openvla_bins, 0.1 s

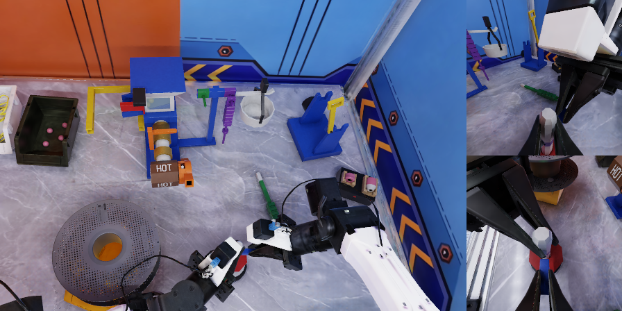R 45 200 736, -84 32 44, -4 -84 53, 11. L 7 191 714, 64 -49 59, 73 63 -26, 16. Camera 847, 14 -50 -85

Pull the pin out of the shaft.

130 128 128 128 128 128 0 128 128 128 128 128 128 0
